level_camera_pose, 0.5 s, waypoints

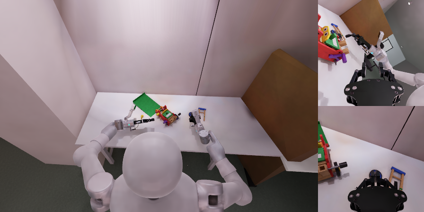R 256 1003 726, -13 28 95, 95 -23 20, 5. L -63 956 646, 99 -14 9, -7 -84 -53, 32. Camera 1109, -1 78 63, 100 1 0
R564751432487528595595477520005 L484739411599486509493416447032

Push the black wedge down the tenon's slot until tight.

R548746424464499593575440528000 L484739411599486509493416447033
